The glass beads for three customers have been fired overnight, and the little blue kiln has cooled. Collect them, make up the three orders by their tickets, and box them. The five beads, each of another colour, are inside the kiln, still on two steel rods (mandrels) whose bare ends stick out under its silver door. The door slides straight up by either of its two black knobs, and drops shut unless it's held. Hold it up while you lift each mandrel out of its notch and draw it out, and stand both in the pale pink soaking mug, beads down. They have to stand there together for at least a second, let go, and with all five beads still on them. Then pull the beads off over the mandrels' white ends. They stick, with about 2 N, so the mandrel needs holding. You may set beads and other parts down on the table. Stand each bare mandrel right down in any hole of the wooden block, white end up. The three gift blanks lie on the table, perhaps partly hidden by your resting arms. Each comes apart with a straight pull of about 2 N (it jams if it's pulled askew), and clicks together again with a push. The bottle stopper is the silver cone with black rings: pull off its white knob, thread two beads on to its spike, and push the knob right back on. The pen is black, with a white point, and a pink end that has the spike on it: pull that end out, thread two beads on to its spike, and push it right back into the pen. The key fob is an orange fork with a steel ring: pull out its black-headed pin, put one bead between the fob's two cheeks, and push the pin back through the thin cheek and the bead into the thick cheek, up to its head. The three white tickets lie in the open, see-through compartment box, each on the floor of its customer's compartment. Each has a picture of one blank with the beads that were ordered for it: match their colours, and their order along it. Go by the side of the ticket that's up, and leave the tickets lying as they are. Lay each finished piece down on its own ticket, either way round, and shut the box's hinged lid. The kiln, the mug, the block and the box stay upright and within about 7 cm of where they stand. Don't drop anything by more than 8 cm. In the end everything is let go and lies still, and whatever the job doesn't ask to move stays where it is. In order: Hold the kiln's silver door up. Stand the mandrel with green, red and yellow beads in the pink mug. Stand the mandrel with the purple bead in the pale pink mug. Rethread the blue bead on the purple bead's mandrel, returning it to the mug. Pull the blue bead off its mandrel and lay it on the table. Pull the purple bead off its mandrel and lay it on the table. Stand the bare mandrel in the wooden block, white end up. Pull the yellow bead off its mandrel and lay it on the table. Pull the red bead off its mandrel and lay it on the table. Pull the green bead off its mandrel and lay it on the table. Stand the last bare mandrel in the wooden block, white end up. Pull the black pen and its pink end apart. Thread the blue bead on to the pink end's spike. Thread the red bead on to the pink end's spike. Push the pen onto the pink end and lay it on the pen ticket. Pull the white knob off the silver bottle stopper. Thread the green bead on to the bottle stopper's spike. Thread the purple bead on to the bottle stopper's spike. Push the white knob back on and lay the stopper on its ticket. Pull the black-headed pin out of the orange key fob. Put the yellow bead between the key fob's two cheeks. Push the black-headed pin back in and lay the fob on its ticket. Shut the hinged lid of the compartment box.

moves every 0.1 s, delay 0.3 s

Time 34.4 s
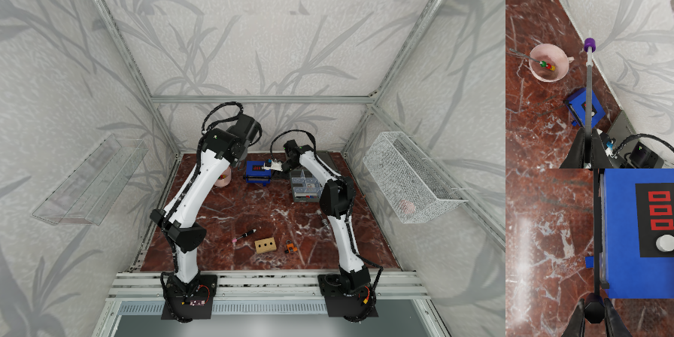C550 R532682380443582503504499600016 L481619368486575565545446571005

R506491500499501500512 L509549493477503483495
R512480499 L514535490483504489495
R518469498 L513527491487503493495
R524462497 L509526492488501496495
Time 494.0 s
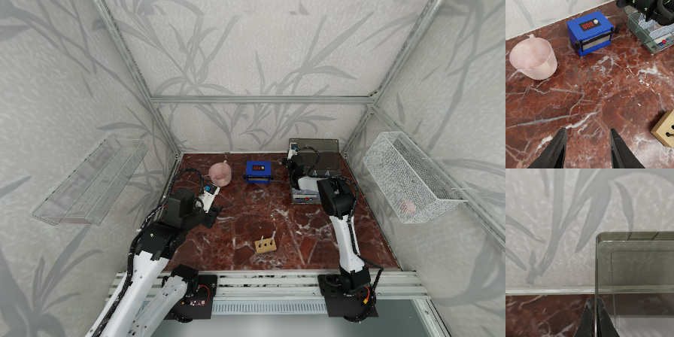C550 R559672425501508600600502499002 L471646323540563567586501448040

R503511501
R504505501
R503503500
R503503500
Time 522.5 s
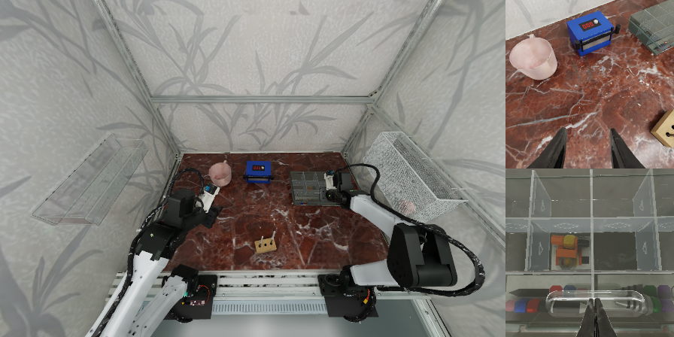C550 R595683355502583556600500496000 L471646323540563567586501448040

R499511492497501500500
R499512492497501500500
R499512492496501499500
R499511492496501499500
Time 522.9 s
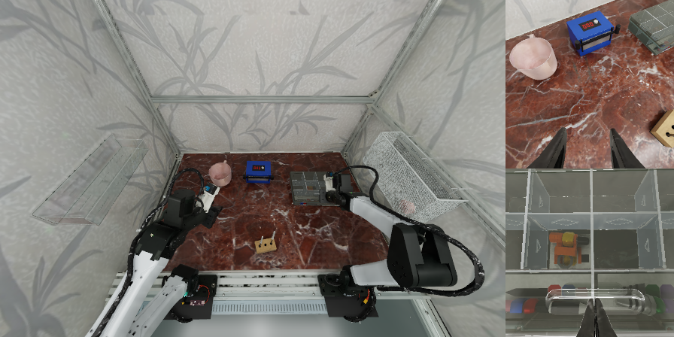C550 R595684355502582557600500496000 L471646323540563567586501448040

R499511491495501500500
R499511490495501500500
R499511490495501500500
R500511490495502500500
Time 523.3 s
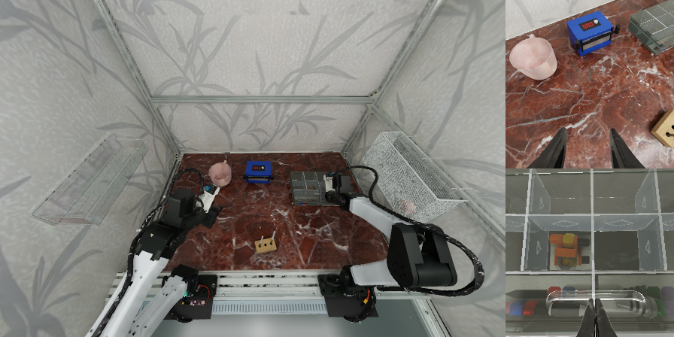C550 R595684355502581558600500496000 L471646323540563567586501448040

R499511490495501500500
R499511490495501500500
R500511490495500500500
R500510490495500500500
R500510490495500500500
R500501492494500500500
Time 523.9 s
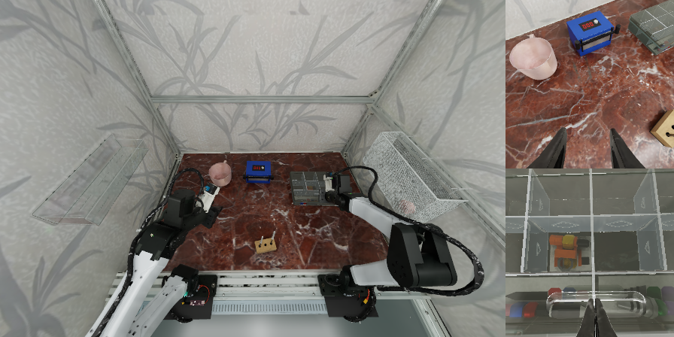C550 R595684356503581559600500495000 L471646323540563567586501448040

R500492494494500500500
R499483492494500500500
R499473493496500500500
R498463488499500500514
R497453484502500500514
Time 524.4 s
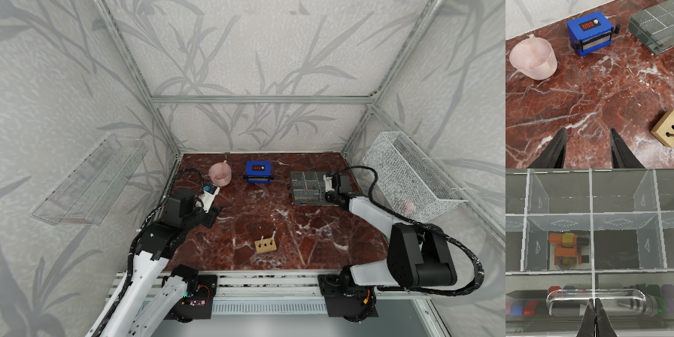C550 R595684354503583555600500495000 L471646323540563567586501448040

R496446475504500500527
R496445468504500500517
R496449462503501500525
R497452460502501500517
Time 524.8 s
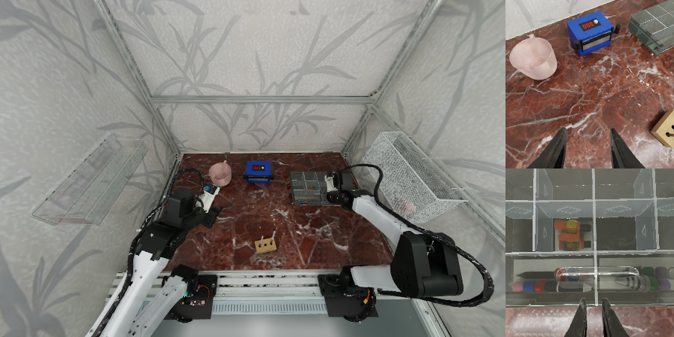C550 R594676348502585552600500496020 L471646323540563567586501448040

R499461468501501499513
R500469476501501499505
R502479487
R502484494
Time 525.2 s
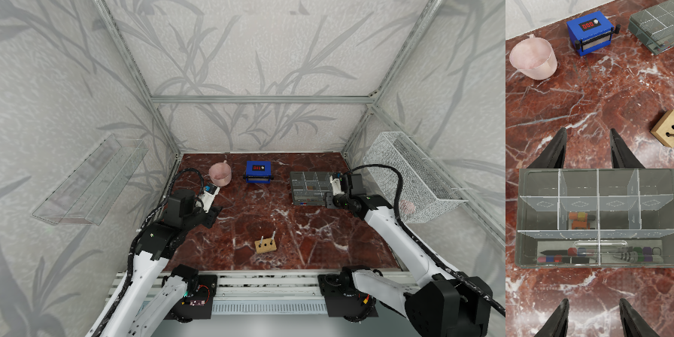C550 R592664336501584554600501496047 L471646323540563567586501448040

R502484500
R502483503504501500500
R501482505505501500500
R501481506505501500500
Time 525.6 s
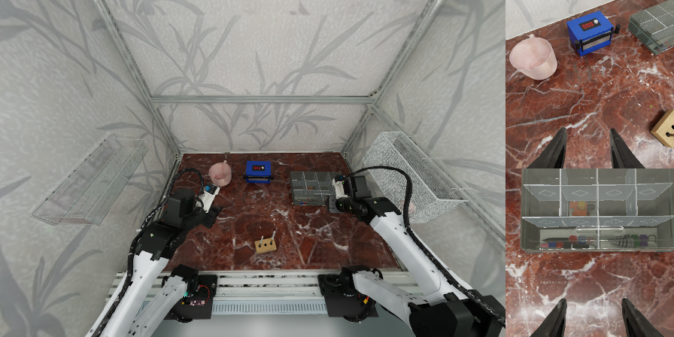C550 R592663332502586551600500496049 L471646323540563567586501448040

R501484505505501500500
R501490502503500500500
R501496500
hold
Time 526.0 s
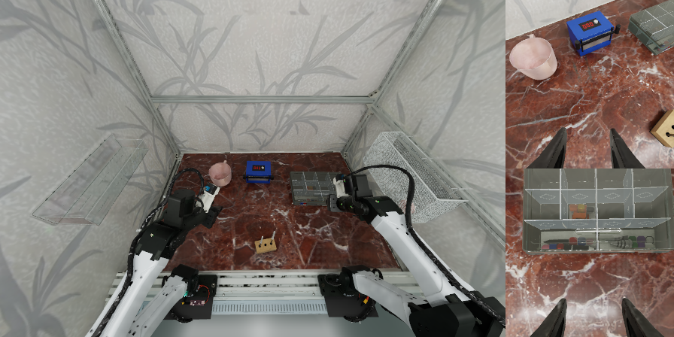C550 R592659333502584554600500495049 L471646323540563567586501448040

hold
hold
hold
hold
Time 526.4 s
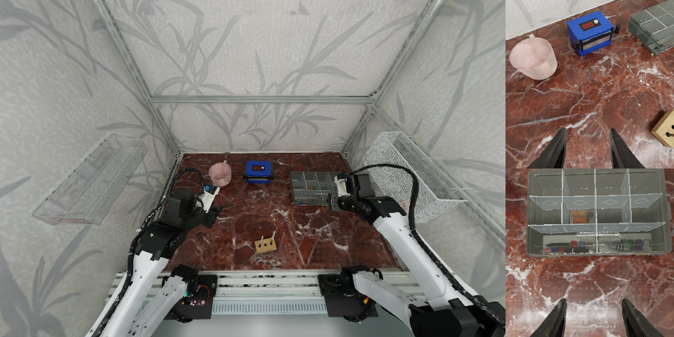C550 R592658333502584554600500495049 L471646323540563567586501448040

hold
hold
hold
hold
